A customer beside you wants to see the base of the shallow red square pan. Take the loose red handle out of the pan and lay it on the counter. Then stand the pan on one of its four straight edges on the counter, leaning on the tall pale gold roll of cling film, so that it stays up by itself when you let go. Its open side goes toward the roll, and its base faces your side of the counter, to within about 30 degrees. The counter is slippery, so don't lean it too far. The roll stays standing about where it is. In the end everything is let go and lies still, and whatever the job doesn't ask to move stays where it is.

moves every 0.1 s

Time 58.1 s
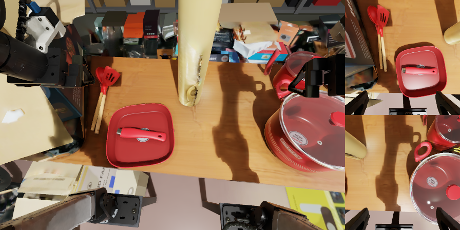C561 R579567302503589545600499495094 L444568312505590543600497494093

L503506501500508502500
L506512501500515505500
L509518501499521506500
L512518501499524506500
L513518500500525506494
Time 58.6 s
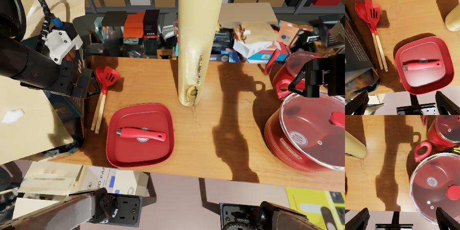C561 R579567302503589545600499495094 L446576311507593536597502476092

L514519500500526506494
L514520500500527506494
L514519500500527506500
L515520500500527505495
L515521500500526505500
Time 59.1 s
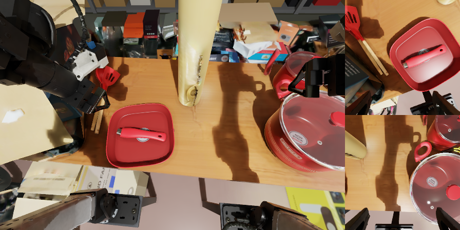C561 R579567302503589545600499495094 L450586310510595528584506447084

L514522500499526505500
L514522501499526505500
L513523501499526506495
L513525501498526506495
L511526500497525506495
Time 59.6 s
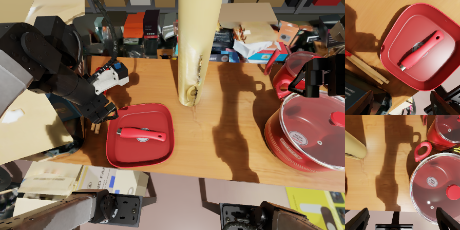C561 R579567302503589545600499495094 L455595309512597520563508423078

L510526501497525507500
L510526500497525507500
L510526500497525507500
L510526499497525507494
L510527499497525507494
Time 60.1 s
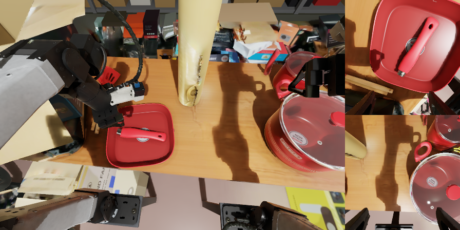C561 R579567302503589545600499495094 L459606308509599511535507407073

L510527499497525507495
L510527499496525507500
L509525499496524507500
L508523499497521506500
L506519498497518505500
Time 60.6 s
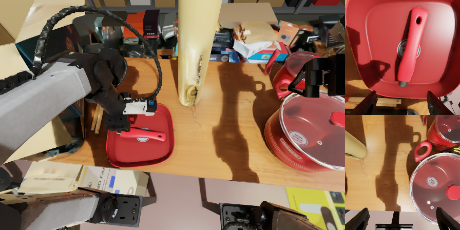C561 R579567302503589545600499495094 L463616307504600504506504400070

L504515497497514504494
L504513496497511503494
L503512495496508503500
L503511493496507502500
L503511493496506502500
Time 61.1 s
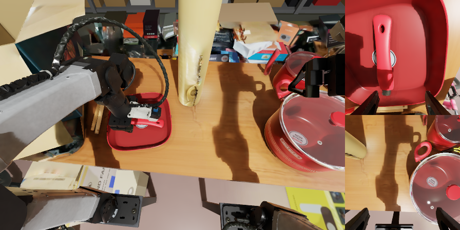C561 R579567302503589545600499495094 L465620307502600503494503400065

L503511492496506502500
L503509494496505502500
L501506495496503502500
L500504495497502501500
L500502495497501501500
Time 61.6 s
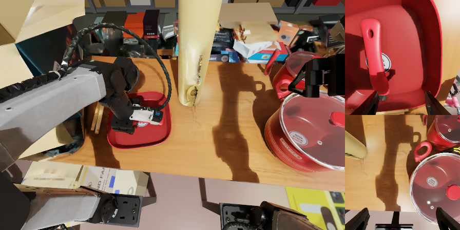C561 R579567302503589545600499495094 L466622307500600501490501401065

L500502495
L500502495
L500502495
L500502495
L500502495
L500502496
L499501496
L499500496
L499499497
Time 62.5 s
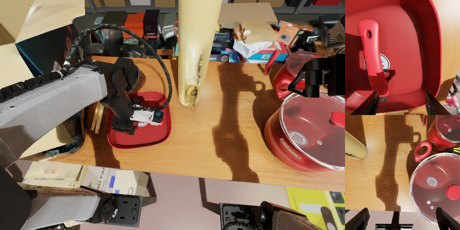C561 R579567302503589545600499495094 L466622306500600500490500401065

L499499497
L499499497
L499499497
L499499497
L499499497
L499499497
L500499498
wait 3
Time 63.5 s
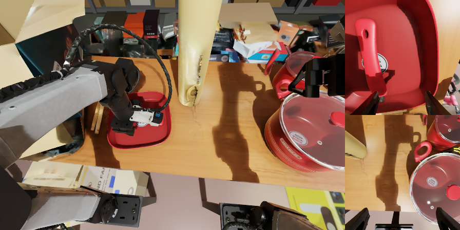C561 R579567302503589545600499495094 L466622305500600498489498401065

hold
L500504515502502500500
L499508530502503499500
L499508533503503499500
L498509540505501499500
L497510543506500498500
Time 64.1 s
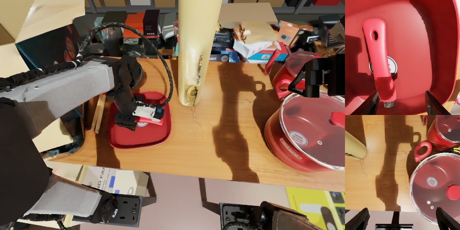C561 R579567302503589545600499495094 L466626313499600497486497401065

L498507536505500499500
L498514531506499499500
L499516524506499499500
L498517523506499498500
L497519515503499499500
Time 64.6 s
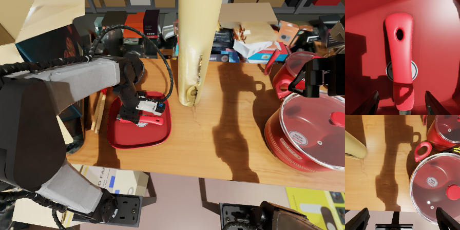C561 R579567302503589545600499495094 L466631322500600501486501401065

L496518508
L496517502500499500500
L496515500
L496514501
L496513500500499500500
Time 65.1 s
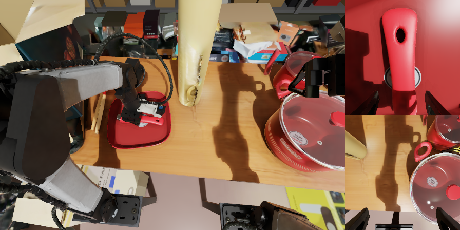C561 R579567302503589545600499495094 L466636321500600500485500401065

L496513500499499500500
L496513500
L496511500
L496508500
L497506502
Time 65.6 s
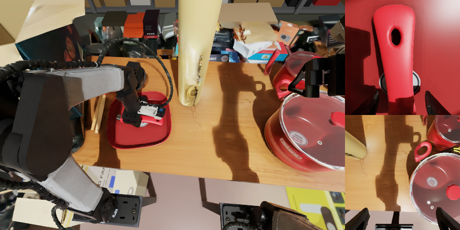C561 R579567302503589545600499495094 L466639321499600499485499401065

L497505502
L497505502
L497505502
L496505501
L496505501
L497505501
L496504501
L496505501
L497505501
L496505501
L496505501
L496505501
L496505501
L496505501
L497504501
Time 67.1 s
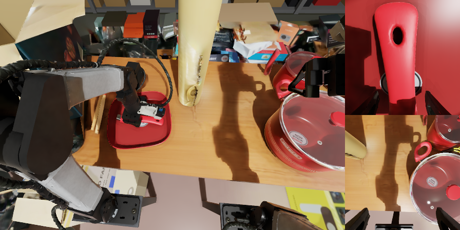C561 R579567302503589545600499495094 L465639321500600499486499401065

L498503501
L498503500
L498503500
L498503500
L498503501
L498503501
L498502501
L498502500
L498502500
L498502500500499500460
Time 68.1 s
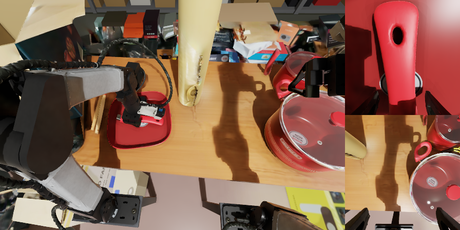C561 R579567302503589545600499495094 L465639321500600499486499401055

L498502501500499500460
L498502501500499500479
L498501501500499500490
L498501501500499500490
L498501501500499500490
L497479494498499501490
L495457487495498501490
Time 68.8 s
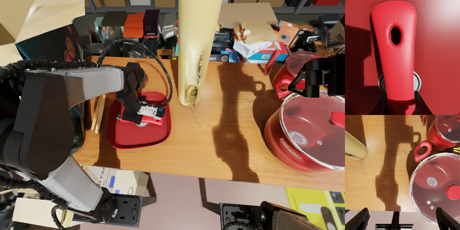C561 R579567302503589545600499495094 L465639320499600497486497401035

L496445500499497501490
L497438517506496500490
L497450530509495499490
L496465534508493499490
L496477531506493499490
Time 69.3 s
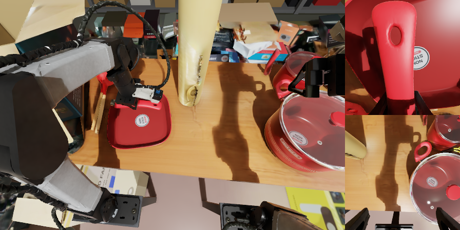C561 R579567302503589545600499495094 L465621330500600505489505401035

L497489534505492499490
L497495537504492499490
L496496543506491499490
L496495547507491499490
L496494548507491499490
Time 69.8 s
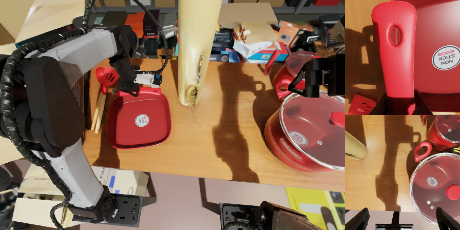C561 R579567302503589545600499495094 L464622345500599510497510401035

L496494547507491498490
L496497546506491498490
L495501544506491498490
L497501536505492498490
L498508532504493498490
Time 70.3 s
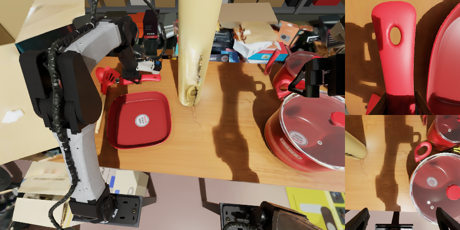C561 R579567302503589545600499495094 L462624363501599516505516401035

L499512531503494498490
L499520526501494497490
L499525518500495497490
L500522510499496497490
L502516509501497497490
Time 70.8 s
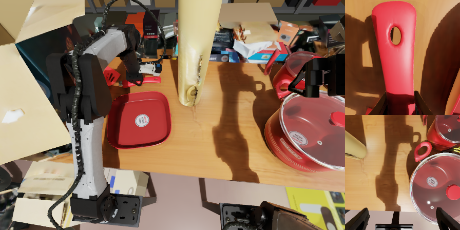C561 R579567302503589545600499495094 L461635367500599512509512401035

L503511509501497497490
L503509508502497497490
L503509507501498497490
L503507507501498497490
L503507506501498497490
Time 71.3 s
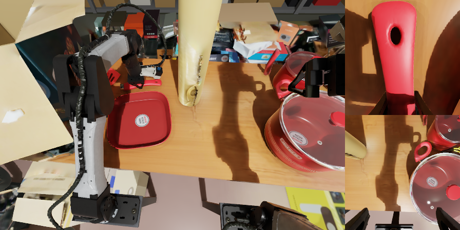C561 R579567302503589545600499495094 L461640368500599510510510401035

L503507506501498497490
L502507506501498497490
L503508506501498497490
L502508506501498497520
L502508506501498497520
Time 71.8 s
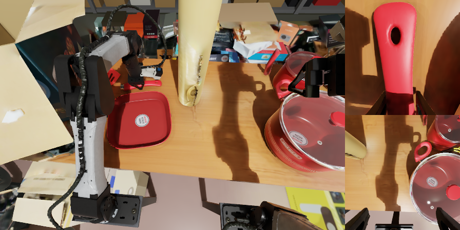C561 R579567302503589545600499495094 L461641368500600510510510401047

L503507505501498497514
L503503505501498497500
L503503505501498497500
L503503505501498497500
L502503505501498497500
L503503505501498497500
L503503504501498497500
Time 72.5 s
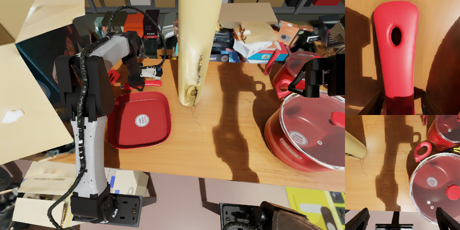C561 R579567302503589545600499495094 L461641368500600510511509401053

L503503504
L503503504
L503503504
L503503504
L503503504
L503503504
L502503503
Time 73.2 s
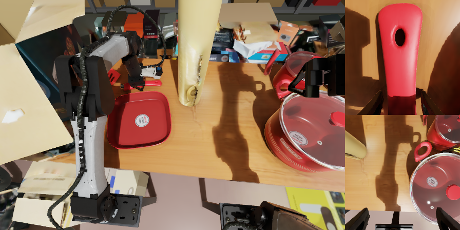C561 R579567302503589545600499495094 L461641368502599510512510401053

L502503502
L501503502
L501503502
L501503501
L501503501
L501503501
L501503501
L498481495500498504500
